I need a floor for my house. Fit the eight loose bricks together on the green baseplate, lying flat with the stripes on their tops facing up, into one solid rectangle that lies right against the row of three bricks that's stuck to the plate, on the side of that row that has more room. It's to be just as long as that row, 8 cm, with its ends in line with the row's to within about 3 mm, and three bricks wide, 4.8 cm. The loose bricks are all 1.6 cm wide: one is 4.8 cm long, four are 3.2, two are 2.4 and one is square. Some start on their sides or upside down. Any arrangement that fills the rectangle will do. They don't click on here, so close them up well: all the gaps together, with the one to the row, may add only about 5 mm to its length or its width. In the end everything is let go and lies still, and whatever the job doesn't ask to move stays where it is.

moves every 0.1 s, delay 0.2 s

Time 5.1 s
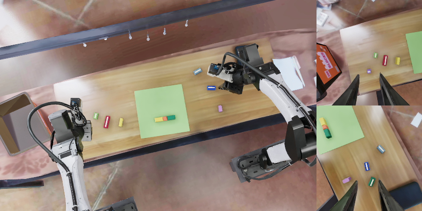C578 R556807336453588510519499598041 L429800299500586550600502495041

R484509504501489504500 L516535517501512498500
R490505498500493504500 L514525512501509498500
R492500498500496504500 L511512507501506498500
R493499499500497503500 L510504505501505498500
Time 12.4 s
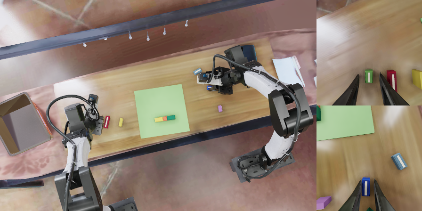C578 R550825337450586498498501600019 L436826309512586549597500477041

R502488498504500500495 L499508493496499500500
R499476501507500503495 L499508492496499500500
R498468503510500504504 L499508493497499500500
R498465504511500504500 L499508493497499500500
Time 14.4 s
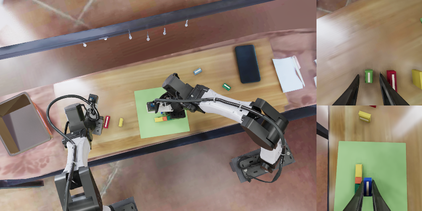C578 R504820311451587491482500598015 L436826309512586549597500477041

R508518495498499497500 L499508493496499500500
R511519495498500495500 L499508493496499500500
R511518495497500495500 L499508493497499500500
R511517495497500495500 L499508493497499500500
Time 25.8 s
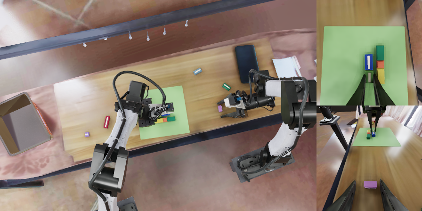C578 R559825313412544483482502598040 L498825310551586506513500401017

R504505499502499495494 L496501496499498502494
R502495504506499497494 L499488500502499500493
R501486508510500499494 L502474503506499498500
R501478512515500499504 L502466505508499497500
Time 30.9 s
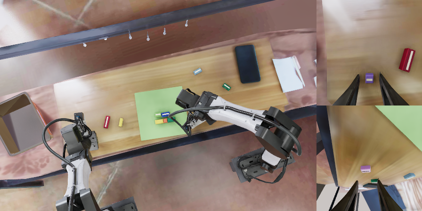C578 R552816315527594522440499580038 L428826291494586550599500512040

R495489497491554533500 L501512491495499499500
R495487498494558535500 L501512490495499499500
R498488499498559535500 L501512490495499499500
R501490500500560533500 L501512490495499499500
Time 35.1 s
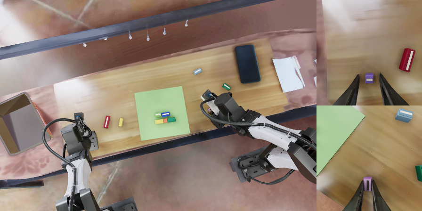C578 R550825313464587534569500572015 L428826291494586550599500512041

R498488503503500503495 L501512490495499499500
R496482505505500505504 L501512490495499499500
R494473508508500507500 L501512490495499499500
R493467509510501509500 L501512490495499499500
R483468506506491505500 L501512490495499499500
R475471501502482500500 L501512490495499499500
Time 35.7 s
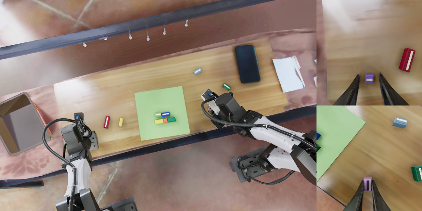C578 R549822314461584537569500572015 L428826291494586550599500512041

R456473498501468499500 L501512490495499499500
R441473497502457501500 L502512490495499499500
R431479495504450502500 L501512490495499499500
R426482495505446504500 L501512490495499499500
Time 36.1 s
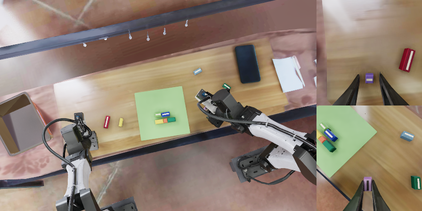C578 R542818312458586527554500584015 L428826291494586550599500512041

R427483496506450505500 L501512490495499499500
R432483498505454506500 L501512490495499499500
R446483500504466506500 L501512490495499499500
R459483504503477505500 L502512490495499499500
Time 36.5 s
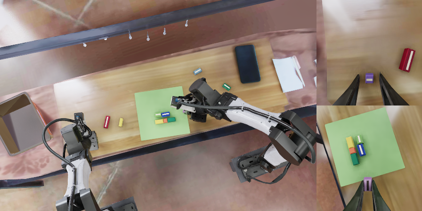C578 R523817311452588503507501600015 L428826291494586550599500512041

R480490499501487503500 L501512490495499499500
R494497496500493502500 L501512490495499499500
R497496497501496502500 L502512490495499499500
R496494499501498503500 L501512490495499499500
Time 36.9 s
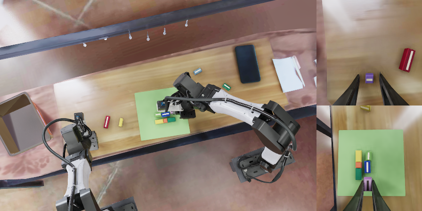C578 R513817310453588491484501599015 L428826291494586550599500512041

R496494499501499503500 L501512490495499499500
R496494500500499503500 L501512490495499499500
R497495499 L501512490495499499500
R498495499 L501512490495499499500
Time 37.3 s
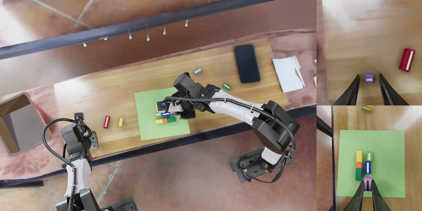C578 R513817310452587491483501598015 L428826291494586550599500512041

R498495499 L501512490495499499500
R498495499 L501512490495499499500
R498495499 L501512490495499499500
R498495499 L501512490495499499500
R498495500 L501512490495499499500
R499496500 L501511490495499499500
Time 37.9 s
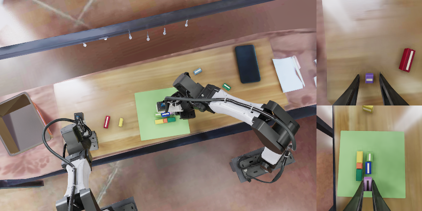C578 R513817310452587490482501598015 L428826291494586550599500512041

R499496500 L501512490495499499500
R499496500 L501512490495499499500
R499496501 L501512490495499499500
R499496501 L501512490495499499500
R499496501 L501512490495499499500
R499496501 L502512490495499499500
R499496501 L501511490495499499500
R499496501 L501512490495499499500
R499496501 L501512490495499499500
R499496501 L501512490495499499500
R500497501 L501511490495499499500
R499497501 L501512490495499499500
R500497501 L501512490495499499500
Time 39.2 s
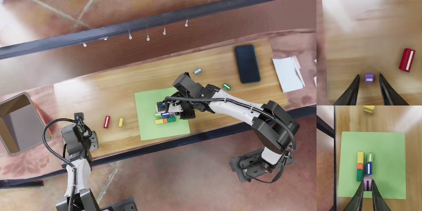C578 R512817310451587490482501598015 L428826291494586550599500512041

R500497501 L501512490495499499500
R500497500 L501512490495499499500
R500497500 L501512490495499499500
R500497500 L501512490495499499500
R500497501 L501512490495499499500
R500497501 L501512490495499499500
R500497501 L501512490495499499500
R500497500 L501512490495499499500
R500497500 L502512490495499499500
R500497500 L502512490495499499500
L501512490495499499500
L501512490495499499500
L501512490495499499500
L501512490495499499500
L501512490495499499500
L501511490495499499500
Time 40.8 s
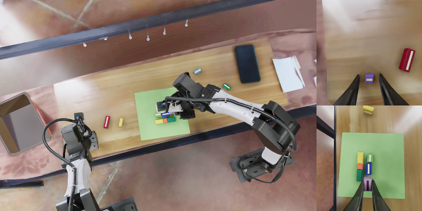C578 R512816310451586490482501598015 L428826291494586550599500512041

L501512490495499499500
L501512490495499499500
L501512490495499499500
R505505507500502500500 L501512490495499499500
R510508513500505500500 L501512490495499499500
R511512510500504499500 L501512490495499499500
R510514507499503498500 L501512490495499499500
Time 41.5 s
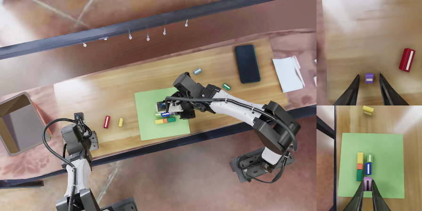C578 R512816310450586491482500598015 L428826291494586550599500512041

R506513503 L502512490495499499500
R504512503 L501511490495499499500
R502514500 L501512490495499499500
R499515497499499499500 L501512490495499499500
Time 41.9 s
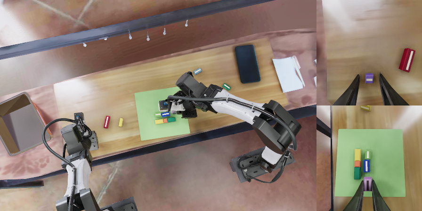C578 R514818311450586492484500599015 L428826291494586550599500512041

R497517495 L502512490495499499500
R495520494498498498500 L502512490495499499500
R496522493498498497500 L501512490495499499500
R497523492498498497500 L501512490495499499500
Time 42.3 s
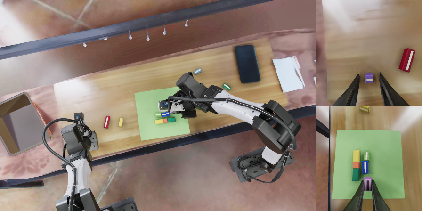C578 R513819312448585493484498599015 L428826291494586550599500512041

R501523494497499495500 L502512490495499499500
R507525495497500492500 L501512490495499499500
R508525495497500492500 L501512490495499499500
R507523496497500493500 L501512490495499499500
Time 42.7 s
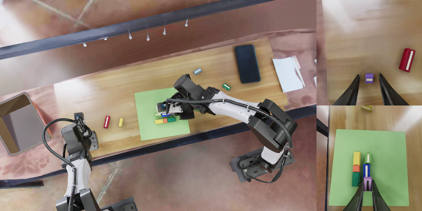C578 R512822311448585492482498598015 L428826291494586550599500512041

R507523496497500493500 L501512490495499499500
R507523496497500493500 L501512490495499499500
R507523496497500493500 L501512490495499499500
R507523496497500493500 L502511490495499499500
R507522496497500493500 L501512490495499499500
R507522496497500493500 L501512490495499499500
R507522497498500493500 L501512490495499499500
R507522497498500493500 L501512490495499499500
R501504500501500498500 L501512490495499499500
R495485502504500504500 L501512490495499499500
R494480503504500505500 L501512490495499499500
R494475503505500506500 L501512490495499499500
R498473512505502505500 L501512490495499499500
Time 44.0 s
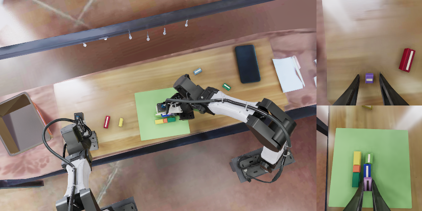C578 R511822310448585491482499598015 L428826291494586550599500512041

R503473519503504503500 L501512490495499499500
R515489515500507497500 L501512490495499499500
R521500516500511493500 L501512490495499499500
R513507510500508494500 L501511490495499499500
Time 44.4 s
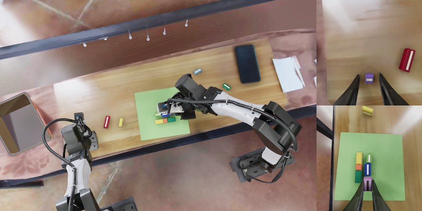C578 R513818311448585492482498598015 L428826291494586550599500512041

R505514504500505495500 L501512490495499499500
R501515500500502498500 L501512490495499499500
R499517496499499499500 L501511490495499499500
R500518495 L501512490495499499500
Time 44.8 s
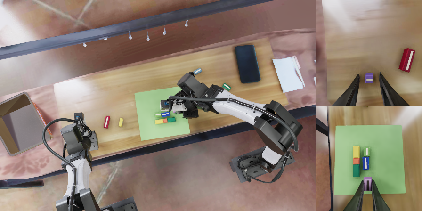C578 R516819312451587494486499599015 L428826291494586550599500512041

R499517495498498499500 L501512490495499499500
R494510498499498501500 L501512490495499499500
R489503501500498502500 L502512490495499499500
R487500500500498502500 L501512490495499499500
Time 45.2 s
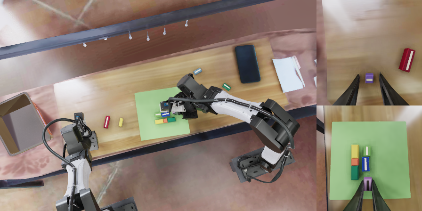C578 R515823312451587493486500599015 L428826291494586550599500512041

R484499499501497502500 L501512490495499499500
R483497501501497503500 L502512490495499499500
R482495503501498503500 L501512490495499499500
R488500502501498502500 L501512490495499499500
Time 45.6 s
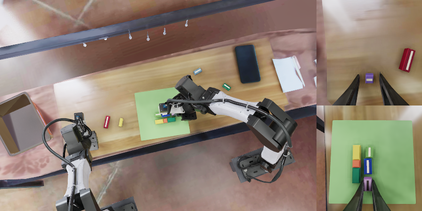C578 R514824310452587492484500599015 L428826291494586550599500512041

R494505499500499501500 L501512490495499499500
R498509499499500499500 L501512490495499499500
R503513499499500496500 L501512490495499499500
R504516498498500495500 L501512490495499499500
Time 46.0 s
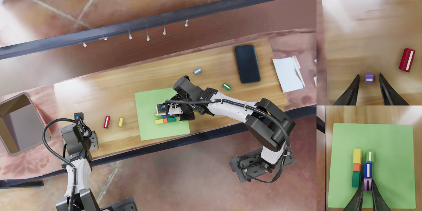C578 R513824310451587492482500598015 L428826291494586550599500512041

R504516498498500495500 L501512490495499499500
R504516498498500495500 L501512490495499499500
R504516498498500495500 L501512490495499499500
R504516498498500495500 L501512490495499499500
R504516498498500495500 L501512490495499499500
R504516498498500495500 L502512490495499499500
R504516498498500495500 L501512490495499499500
R504516498498500495500 L501512490495499499500
R504516498498500495500 L501512490495499499500
R502509500499500497514 L501507492497499500500
R500501501501500499500 L500502494499499500500
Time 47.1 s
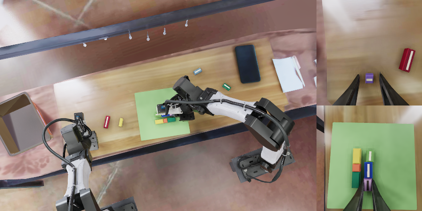C578 R513825310451587491482500598015 L428826291494586550599500512041

L500502494499499500469
R500501501501500499493 L500502494499499500469
R496489502502500503493 L500501494499499501486
R491477504504499507500 L500500494499499501495
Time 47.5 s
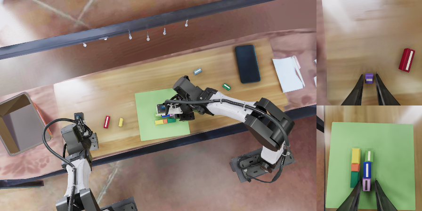C578 R513825310451587491482500598026 L428826291494586550599500512019

R490470505505499508500 L499491499502499502495
R489464505506499509500 L498482503506500503495
R506472514504508504510 L496474506509499504504
R524480523501516499510 L496471506510499504500
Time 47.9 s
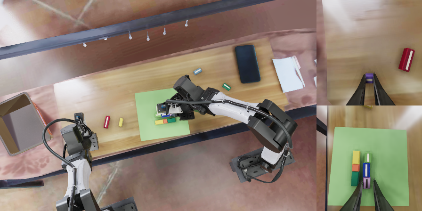C578 R512821311449586493482497598021 L428825291493586551599500512015

R545489530498523496514 L504470509506505503500
R561496536497529495510 L512470512503511502500
R571498539498533497505 L531480515498521500500
R576497541500535499500 L544486519498529500500
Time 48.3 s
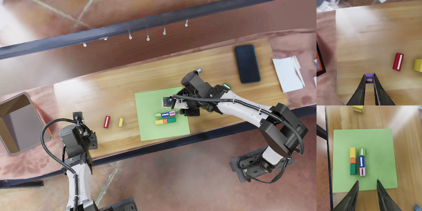C578 R519816315448586500494497600038 L428818293493583556599502510015

R580497543502536500500 L560491522499538501500
R581497543502536500500 L569496523500544501500
R575497539502533500500 L577494526503549501500
R569498535502530500500 L581492528504552501500
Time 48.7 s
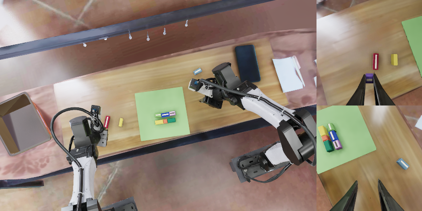C578 R544816327452586516530499595040 L444816298511585551598501478015

R553505525500523499500 L584492528505553501500
R541513517498518498500 L584492528505553501500
R520516508498510498500 L579493526505550500500
R508519502498505498500 L575493526505547500500
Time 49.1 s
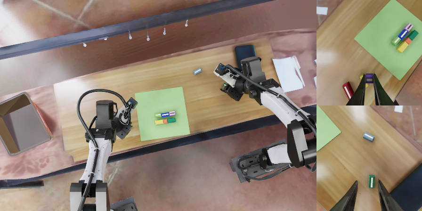C578 R563816337459586529556499583040 L471816307535586538572501431015

R500520498498501499500 L564494523505540499500
R496519497498498500500 L557495521505535499500
R497518497 L541498516503525499500
R497516497499498501500 L529501513502517499500
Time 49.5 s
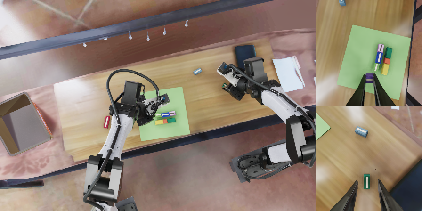C578 R566821338460586530559499581040 L496816314548586517532501405015

R499514495498499500500 L514510503499509499500
R501514493496499499500 L504518495497504500500
R501512494496499499500 L501520494497502500500
R501511495496499499500 L501520495
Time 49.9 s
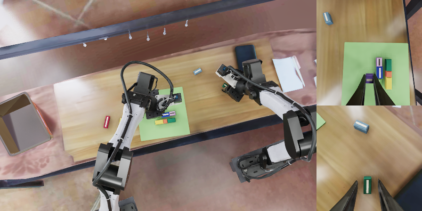C578 R565825338460587529558499581040 L504818317551586509515501401015

R501509495497500499500 L501520495
R501509496497500499500 L500519495
R501509496497500499500 L498519494497500501500
R501509496497500499500 L495520492496500503500
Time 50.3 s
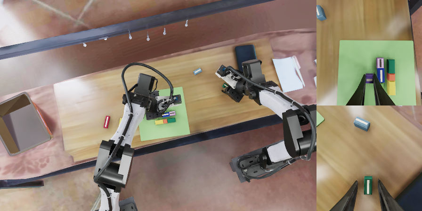C578 R566825337460587529558500582040 L504823317551586508514501401015

R501509495497500499500 L495520492495500503500
R501509495497500499500 L496520492495500503500
R501509496497500499500 L496520493495500503500
R501509496497500499500 L496519493495499503500
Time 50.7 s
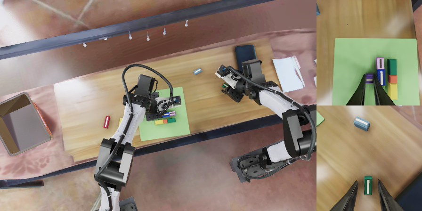C578 R566825337460587529558500582040 L504825316550586507514500401015

R501509496497500499500 L496519493495499503500
R501509496497500499500 L496519493495500503500
R501509496497500499500 L496519493495500503500
R501509496497500499500 L496519493495499503500
R501509495497500499500 L496519493495499503500
R501509496497500499500 L496519493495499503500
R501509496497500499500 L496510495497499502514
R501509496497500499500 L497501498499499502500
R501509496497500499500 L497501498
R501509496497500499500 L497500498500499502494
R501509496497500499500 L500485501503500499494
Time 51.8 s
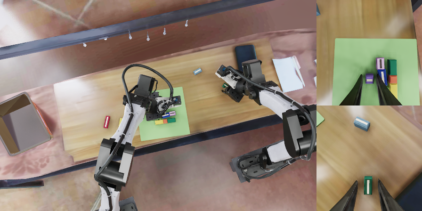C578 R566825337460587529558500582040 L504825316551586507514500401027

R501509495497500499500 L503469505507500497500
R501509496497500499500 L503462506509500496500
R501509496497500499500 L503455507511500496500
R501509496497500499500 L480468510508501509534
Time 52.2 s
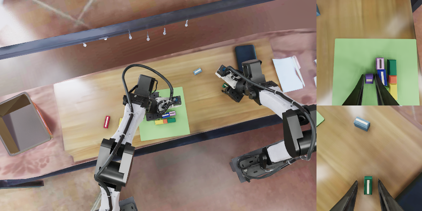C578 R566825337460587529558500582040 L504824316551586508514501401022

R501509496497500499500 L456486512504501522534
R501509496497500499500 L434491505502506536517
R501509496497500499500 L420491501502510545500
R501509496497500499500 L416487488503515551500
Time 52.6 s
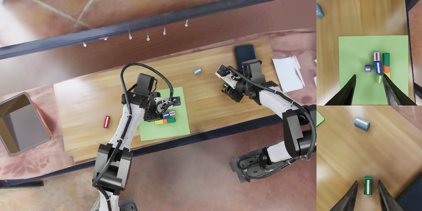C578 R566825337460587529558500582040 L499819315541591507511502401056

R501509496497500499500 L418479482505518553500
R501509496497500499500 L424477482507517549500
R501509496497500499500 L429475484509516545500
R501509496497500499500 L446481489508512534500
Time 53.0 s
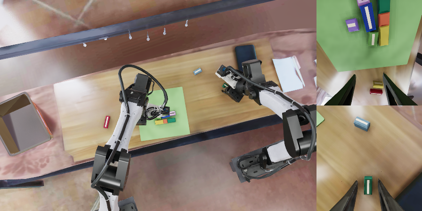C578 R566825337460587529558500582040 L476819308496600500496500400056

R501509496497500499500 L460488493507508524500
R501509496497500499500 L477501496503504514500
R501509496497500499500 L488511496500502508500
R501509496497500499500 L496513498500501503500
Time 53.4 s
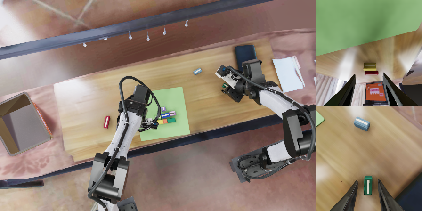C578 R566825337460587529558500582040 L462819302466594504483499401056

R501509496497500499500 L500517497499501500500
R501509496497500499500 L501515496
R501509495497500499500 L502512497499501499500
R501509496497500499500 L501509497498500499500
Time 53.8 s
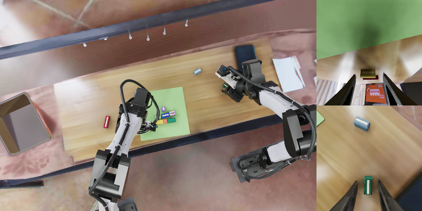C578 R566825337460587529558500582040 L461824302464593505482498402056

R501509495497500499500 L500507497497500500500
R501509496497500499500 L500510496497500500500
R501509496497500499500 L500512495496500500500
R501509496497500499500 L500512495496500500500
R501509496497500499500 L500511495496499500500
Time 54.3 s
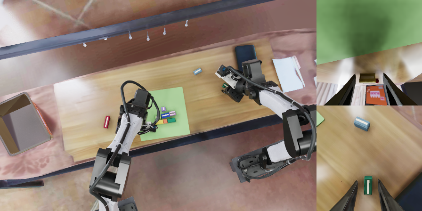C578 R566825337460587529558500582040 L461825302463593505482498402056

R501509496497500499500 L500511495496499499500
R501509496497500499500 L499511496496499499500
R501509496497500499500 L500511495496499499500
R501509496497500499500 L500511495496499499500
R501509496497500499500 L500511495497499499500
R501509496497500499500 L500511496497499499500
R501509496497500499500 L500505497499499498500
R501509496497500499500 L501499500501499498500
R501509496497500499500 L501498500501499498468
R501509496497500499500 L501498500501499498468
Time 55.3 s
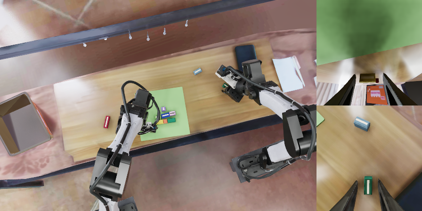C578 R566825337460587529558500582040 L461825302463593505481498402056

R501509496497500499500 L501497501501499497484
R501509495497500499500 L501497502502499497494
R501509496497500499500 L502488504505499497494
R501509496497500499500 L503479507507499496494
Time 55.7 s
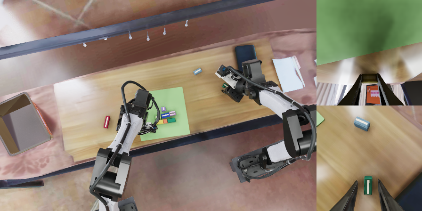C578 R566825337460587529558500582040 L461826301463593505481497402031

R501509496497500499500 L503472509509499495504
R501509496497500499500 L503465510511499495500
R501509496497500499500 L500471509507491491500
R501509496497500499500 L498481507501483488500
